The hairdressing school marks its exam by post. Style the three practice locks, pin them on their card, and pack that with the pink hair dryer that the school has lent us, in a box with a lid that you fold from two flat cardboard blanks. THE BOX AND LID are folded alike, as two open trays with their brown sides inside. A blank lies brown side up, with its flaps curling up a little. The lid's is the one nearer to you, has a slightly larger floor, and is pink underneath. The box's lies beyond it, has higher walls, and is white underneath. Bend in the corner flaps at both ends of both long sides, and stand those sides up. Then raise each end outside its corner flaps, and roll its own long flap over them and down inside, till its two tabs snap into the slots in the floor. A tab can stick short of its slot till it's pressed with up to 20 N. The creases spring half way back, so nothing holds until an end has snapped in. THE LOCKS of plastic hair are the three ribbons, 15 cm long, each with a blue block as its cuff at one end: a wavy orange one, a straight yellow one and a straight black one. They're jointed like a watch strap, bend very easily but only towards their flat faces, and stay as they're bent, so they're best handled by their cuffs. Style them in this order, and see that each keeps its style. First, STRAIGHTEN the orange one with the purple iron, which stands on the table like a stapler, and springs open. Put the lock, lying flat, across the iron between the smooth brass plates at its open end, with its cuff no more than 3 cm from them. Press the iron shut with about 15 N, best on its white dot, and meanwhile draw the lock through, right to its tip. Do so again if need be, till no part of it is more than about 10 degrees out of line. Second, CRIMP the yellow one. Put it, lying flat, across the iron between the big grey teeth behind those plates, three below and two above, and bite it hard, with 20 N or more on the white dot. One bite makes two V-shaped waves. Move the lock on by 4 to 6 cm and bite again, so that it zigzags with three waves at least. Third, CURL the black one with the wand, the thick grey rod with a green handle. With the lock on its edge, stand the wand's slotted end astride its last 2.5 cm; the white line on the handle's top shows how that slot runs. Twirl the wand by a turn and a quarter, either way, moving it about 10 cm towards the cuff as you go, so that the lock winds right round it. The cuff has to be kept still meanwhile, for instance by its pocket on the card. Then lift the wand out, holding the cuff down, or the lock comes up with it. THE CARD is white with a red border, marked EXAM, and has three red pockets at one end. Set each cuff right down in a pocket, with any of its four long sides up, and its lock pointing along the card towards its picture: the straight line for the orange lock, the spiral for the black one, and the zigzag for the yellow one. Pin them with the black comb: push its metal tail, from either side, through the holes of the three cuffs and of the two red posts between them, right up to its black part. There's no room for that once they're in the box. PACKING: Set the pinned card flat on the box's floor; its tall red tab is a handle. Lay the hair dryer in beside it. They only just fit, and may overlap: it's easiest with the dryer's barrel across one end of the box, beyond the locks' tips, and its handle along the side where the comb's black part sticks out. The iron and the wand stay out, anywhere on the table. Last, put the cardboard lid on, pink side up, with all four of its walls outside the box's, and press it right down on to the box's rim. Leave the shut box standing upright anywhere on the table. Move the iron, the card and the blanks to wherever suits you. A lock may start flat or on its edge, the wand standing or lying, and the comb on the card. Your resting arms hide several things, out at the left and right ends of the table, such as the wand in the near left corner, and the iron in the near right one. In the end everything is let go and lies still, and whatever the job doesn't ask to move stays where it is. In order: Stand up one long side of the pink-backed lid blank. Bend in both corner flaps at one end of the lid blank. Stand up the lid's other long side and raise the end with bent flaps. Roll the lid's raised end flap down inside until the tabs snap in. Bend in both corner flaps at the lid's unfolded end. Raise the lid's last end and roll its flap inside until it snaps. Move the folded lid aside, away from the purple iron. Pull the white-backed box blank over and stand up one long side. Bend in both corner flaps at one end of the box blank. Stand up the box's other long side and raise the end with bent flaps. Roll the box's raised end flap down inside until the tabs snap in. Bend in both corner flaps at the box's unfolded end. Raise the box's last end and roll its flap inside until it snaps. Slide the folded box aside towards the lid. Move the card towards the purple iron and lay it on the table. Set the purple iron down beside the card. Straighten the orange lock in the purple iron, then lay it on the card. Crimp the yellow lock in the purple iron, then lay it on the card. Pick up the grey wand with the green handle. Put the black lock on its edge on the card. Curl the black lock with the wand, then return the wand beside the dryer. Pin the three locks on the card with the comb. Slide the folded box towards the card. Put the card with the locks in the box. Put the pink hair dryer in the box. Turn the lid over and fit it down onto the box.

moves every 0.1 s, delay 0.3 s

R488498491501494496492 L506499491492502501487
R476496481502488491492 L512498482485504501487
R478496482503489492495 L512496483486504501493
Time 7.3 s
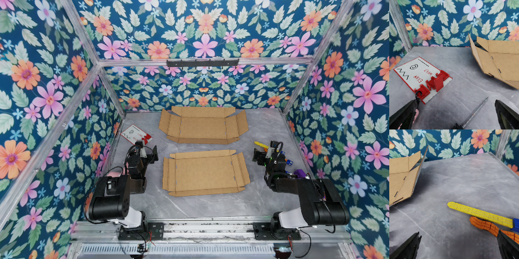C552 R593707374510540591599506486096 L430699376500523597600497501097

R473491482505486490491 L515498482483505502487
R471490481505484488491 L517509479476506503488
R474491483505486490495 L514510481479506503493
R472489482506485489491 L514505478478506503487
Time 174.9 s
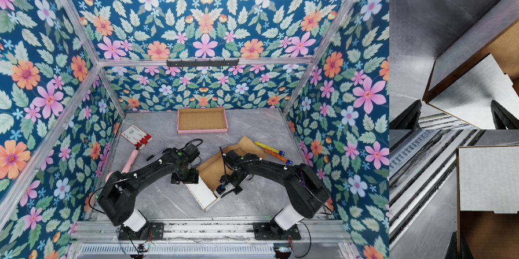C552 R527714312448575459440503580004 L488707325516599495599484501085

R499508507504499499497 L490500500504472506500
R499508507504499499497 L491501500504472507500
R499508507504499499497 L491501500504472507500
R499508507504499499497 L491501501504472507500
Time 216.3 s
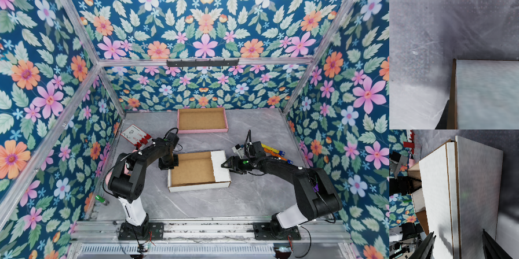C552 R534710348421560513561579500060 L462722353500600501599500510010

R495497508 L501512500
R495497508 L501512500
R495497508 L501512500
R495497508 L501512500
R496497507503501500500 L501512500
R497496507503500500500 L501512500
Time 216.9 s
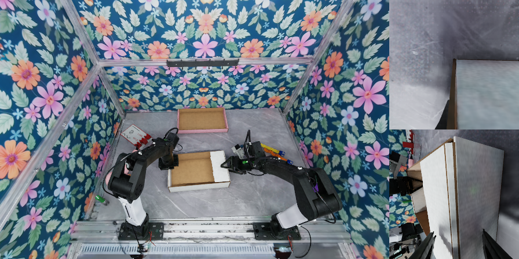C552 R534710348422561513561579499060 L462722353500600501599500510010

R497496506503500501500 L501512500
R497496506504500501500 L501512500
R497496506504500501500 L501512500
R497496506504500501500 L501512500
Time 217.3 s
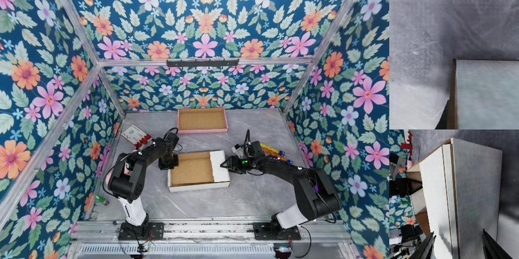C552 R534710348422562513562578498060 L462722353500600501599500511010

R497496506504499501500 L501512500
R497496506504499501500 L501512500
R497496506504499501500 L501512500
R497496506504499501500 L501512500
R497496506504499501500 L501512500
R497496506504499501500 L501512500
R497496506504499501500 L501512500
R497496506504499501500 L501512500
R497496505504499501500 L502512500
R498497504503499501500 L502512500
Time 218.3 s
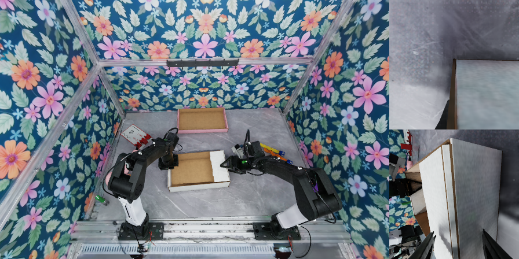C552 R534710349423562513562578498060 L462722353500600501599500511010

R498497503503499501500 L502512500
R498497503 L502512500
R498497503 L503512500
R498497503 L503512500
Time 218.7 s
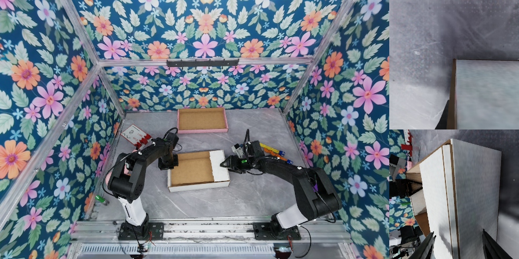C552 R534710349423562514562578499060 L461722353500600501599500512010

R498497503 L502512500
R498497503 L502512500
R498497502 L503512500
R499498501 L503512500
L503512500
L503512500
L503512500
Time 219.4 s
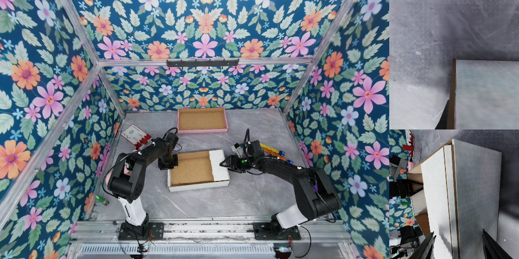C552 R533709350422561515562578501060 L461722353500600501599500512010

L504512500
L504512500
L504512500
L504512500
L504512500
L504512500
L504512500
L504512500
L504512500
L504512500
L504512500
L504512500
L504512500
L504512500
L504512500
L504512500
L504512500
L504512500
L504512500
L504512500
R498503501500500493504 L504512500
R497507503501499486500 L504512500
R497511504501499479500 L504512500
R499515504502499475500 L504512499
R501517502502500473500 L505512499500504501490
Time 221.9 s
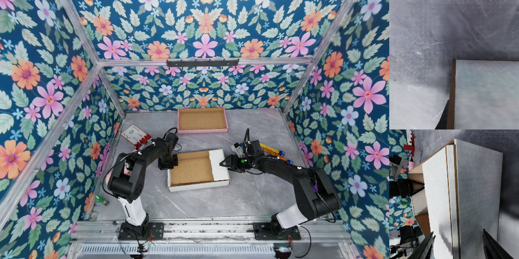C552 R533709350424563515564577502064 L461722353500600501599500513010

R503518500502500472500 L506511499500504500490
R507520499501501472490 L506511499499504500490
R510522499501502472490 L507511499499504500490
R512525499501502472483 L507511499499504500490
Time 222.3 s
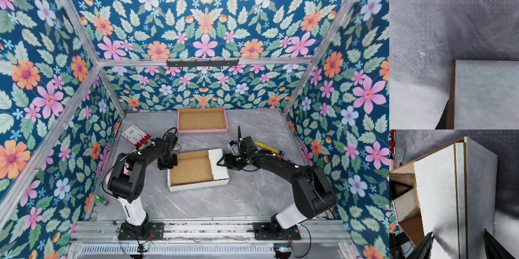C552 R531711352440578515580560506064 L460722353499600501599501514010

R512526498502502472489 L507511499499504500490
R513528498501502472485 L506511499499504500490
R513529497501502473490 L507511499499504500490
R514529496500502475487 L507511499499504500490
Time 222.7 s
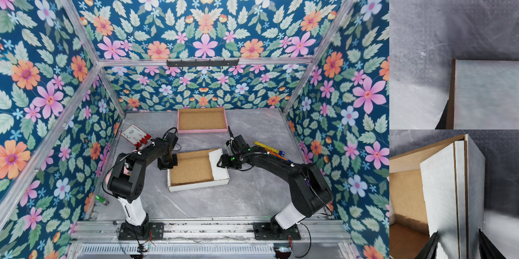C552 R532714352460590517591540507045 L460722353499600501599501514010

R513528495499502478492 L507511499499504500490
R513526494499502480495 L507511499499504500490
R513525493498503481492 L507511499499504500490
R514524492498503481492 L507511499499504500490
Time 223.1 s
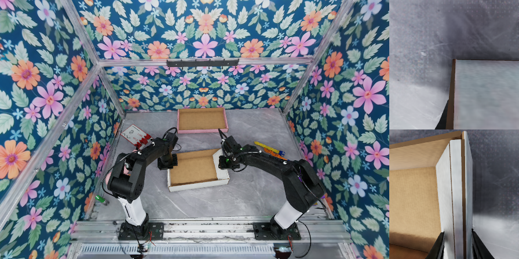C552 R534718354479596521598520509030 L460722353499600501599501514010

R514524492498503481495 L507511499499504500490
R513521491497503485500 L507511499499504500490
R513518491497503488500 L507511499499504500490
R512515490497504491500 L507511499499504500490
